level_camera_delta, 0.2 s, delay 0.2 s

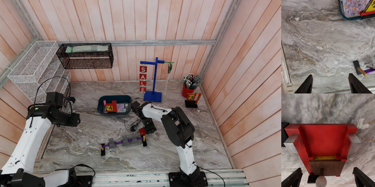R 58 869 430, 23 97 11, -35 -2 94, 87. L -368 685 372, 4 93 36, 99 0 -11, 60. Camera 893, 0 77 64, 100 0 0

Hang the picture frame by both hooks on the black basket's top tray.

R507507498498501499501 L500500500500500500499
